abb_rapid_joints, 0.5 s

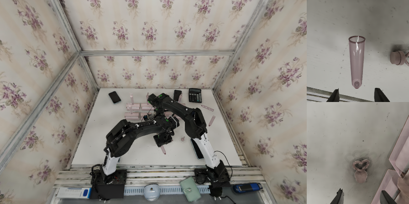R joints 40 137 122 -75 0 -63, 353 -5 62, 0 0 -100, 97 22 0, 47. L joints -58 114 85 -62 7 -80, 177 -16 61, -10 -4 -99, 37 -93 -1, 44. Camera -133 56 875, 63 -2 -77, -2 -100 1
T_ROB_R: MoveAbsJ [39.6,137.4,121.9,-75.2,0.1,-62.6], vmax, fine, tool0;
T_ROB_R: g_MoveTo 46.6;
T_ROB_L: MoveAbsJ [-58.4,114.2,85.1,-62.4,6.5,-79.9], vmax, fine, tool0;
T_ROB_L: g_MoveTo 44.3;

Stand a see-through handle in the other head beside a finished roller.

T_ROB_R: MoveAbsJ [36.6,136.6,128.5,-82.6,0.3,-62.0], vmax, fine, tool0;
T_ROB_R: g_MoveTo 45.6;
T_ROB_L: MoveAbsJ [-59.0,116.4,80.1,-54.7,6.6,-80.4], vmax, fine, tool0;
